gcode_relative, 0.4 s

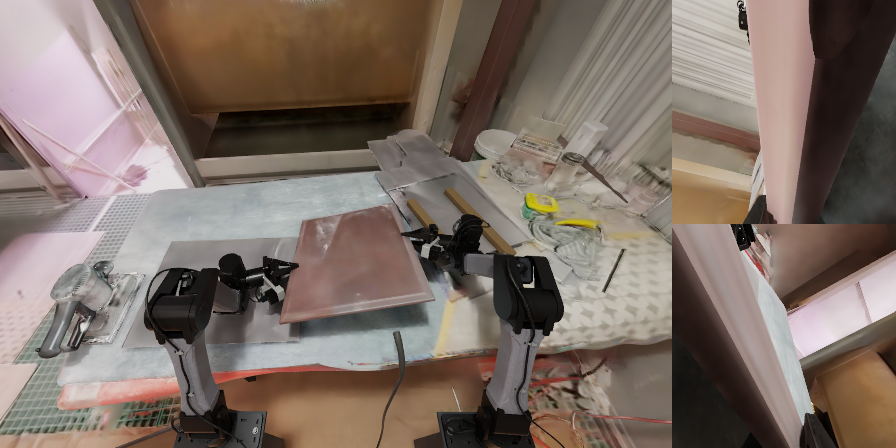R 471 -177 152, 19 98 -1, 53 -9 84, 21. L 389 164 108, 26 -96 -3, -35 -6 -94, 19. Camera -54 19 825, 66 2 -75, 1 -100 -2

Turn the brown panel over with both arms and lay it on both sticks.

T1 G91 G1 X0.1 Y-0.4 Z-0.1 A0.0 B0.0 C0.0 S0.0
T2 G91 G1 X4.5 Y2.1 Z23.1 A-0.1 B0.6 C-0.7 S0.0
